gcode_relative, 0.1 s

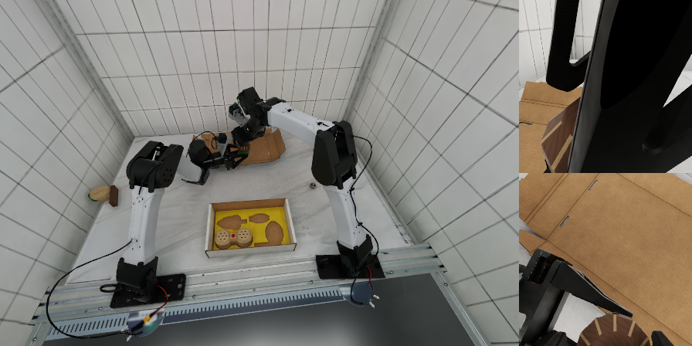R 471 3 159, 45 38 -81, 60 -80 -5, 55. L 462 -1 100, 25 -97 2, -97 -25 2, 48. Camera -164 -1 675, 66 -7 -75, -11 -99 0

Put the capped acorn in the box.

T1 G91 G1 X-2.0 Y-3.1 Z10.2 A0.0 B0.0 C0.0 S55.9
T2 G91 G1 X-0.1 Y0.2 Z1.0 A0.0 B0.0 C0.0 S37.3
